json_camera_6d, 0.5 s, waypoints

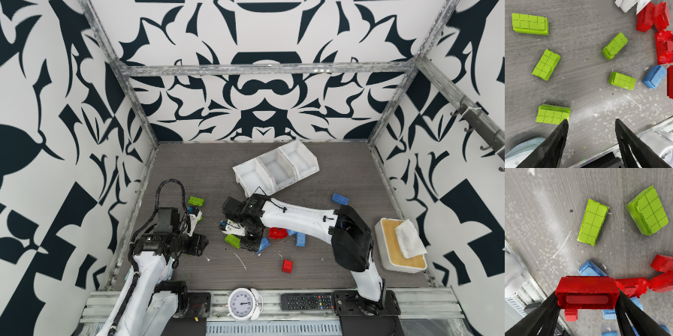R -1 257 808, -4 59 81, 25 -78 58, 63. L -190 255 793, 28 25 92, 94 9 -32, 64. Camera 884, -1 -61 -79
{"right": {"position": [-0.001, 0.257, 0.808], "rotation": [-0.968, -0.221, 0.117, 0.247, -0.777, 0.579], "gripper": 0.063}, "left": {"position": [-0.190, 0.255, 0.793], "rotation": [0.166, -0.963, 0.214, 0.944, 0.093, -0.316], "gripper": 0.064}}

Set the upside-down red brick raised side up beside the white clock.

{"right": {"position": [0.021, 0.231, 0.766], "rotation": [-0.884, -0.382, -0.269, 0.174, -0.804, 0.568], "gripper": 0.052}, "left": {"position": [-0.127, 0.230, 0.759], "rotation": [-0.133, -0.987, 0.090, 0.785, -0.160, -0.598], "gripper": 0.063}}
